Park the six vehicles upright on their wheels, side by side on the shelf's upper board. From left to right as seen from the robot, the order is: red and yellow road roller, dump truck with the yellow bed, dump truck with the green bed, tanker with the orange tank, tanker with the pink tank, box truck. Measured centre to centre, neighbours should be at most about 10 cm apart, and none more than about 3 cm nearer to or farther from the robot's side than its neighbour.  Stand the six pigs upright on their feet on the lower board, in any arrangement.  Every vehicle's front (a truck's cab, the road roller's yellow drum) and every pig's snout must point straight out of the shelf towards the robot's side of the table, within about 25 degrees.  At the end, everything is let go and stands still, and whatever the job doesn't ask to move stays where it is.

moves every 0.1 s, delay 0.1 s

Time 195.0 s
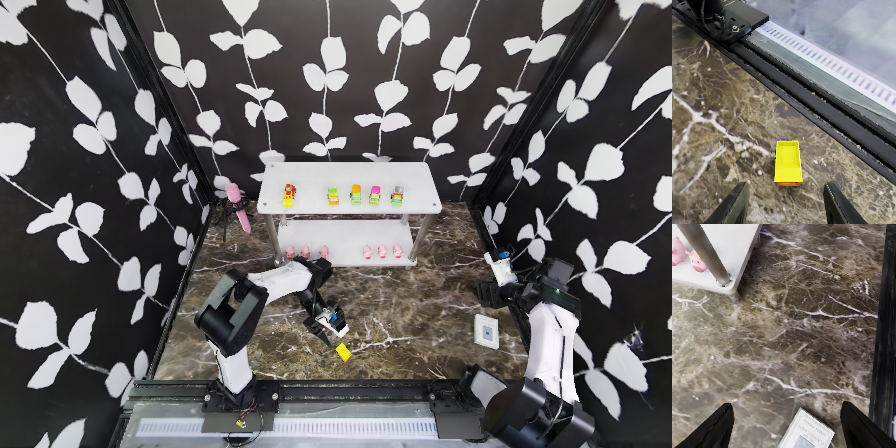C551 R609684343482577561596501528076 L506707311554563444428501431052

R500502499 L517539493
R500502499 L517543489500501499500
R500502499 L513536491
L510528494500501499500
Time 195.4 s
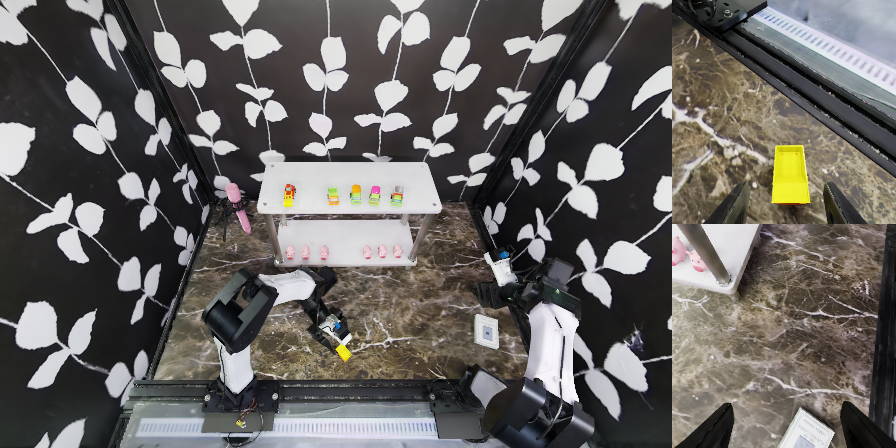C551 R609684343482577561596501528076 L509716308554563445428501431052

L506517496499501499500
L502511495
L500508494498502500495
L500507493498502501495
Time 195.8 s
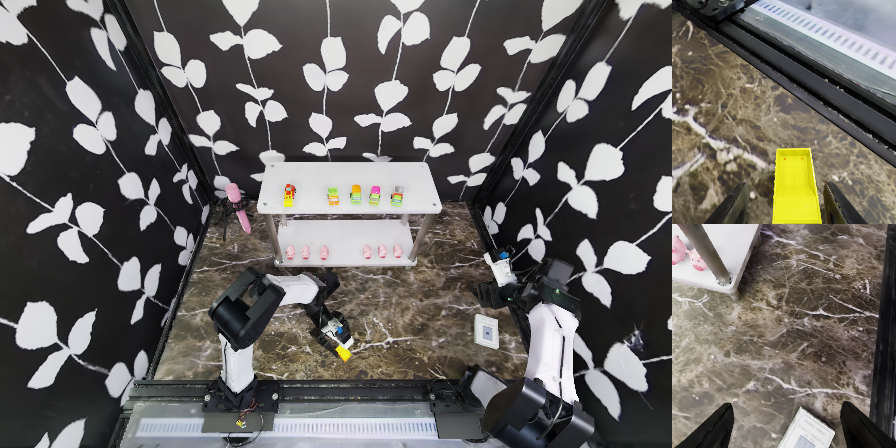C551 R609684343481577561596501528076 L510720308555563445428503431052

L501507494498501501494
L501507494498501501494
L500507495498501501494
L500507495498501500494
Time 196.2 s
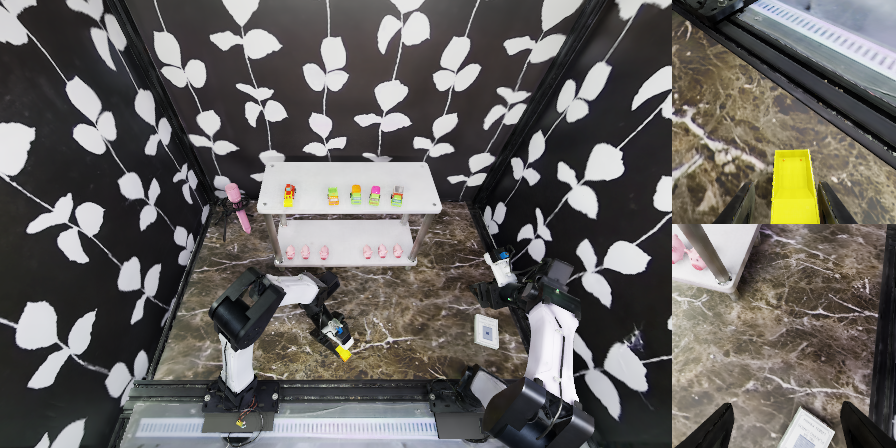C551 R609684343482577561596501528076 L510720307554563445427502431043

L500506495498501500494
L500505496498501500494
L501502499499501500494
L501500500500500499494
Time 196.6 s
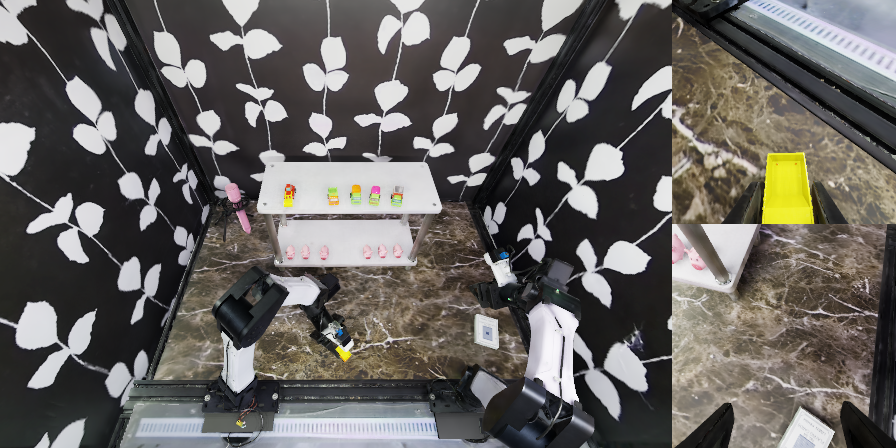C551 R609684343482577561596501528076 L510722306553563443427500432035

L501499501501500499494
L501498501501500499494
L500498501501500500494
L500498500500500500494
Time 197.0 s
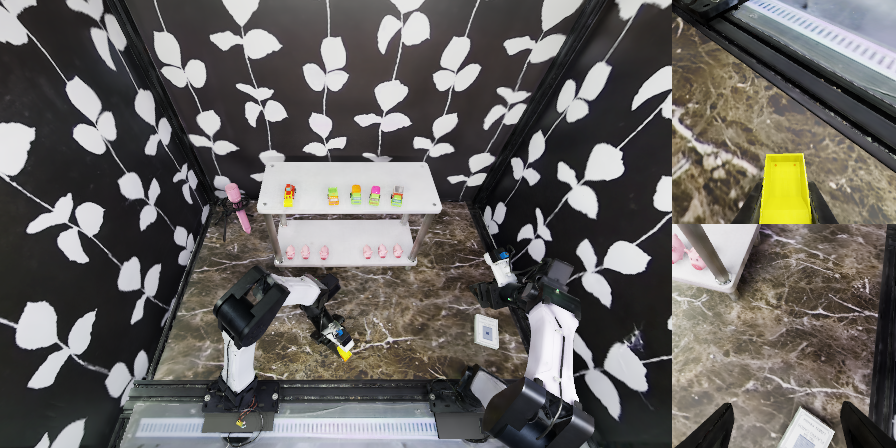C551 R609684343482577561596501528076 L510722306553562443427500432027

L500499500500500500494
L500499500500500500495
L500499500500500500507
L495483499497495503500
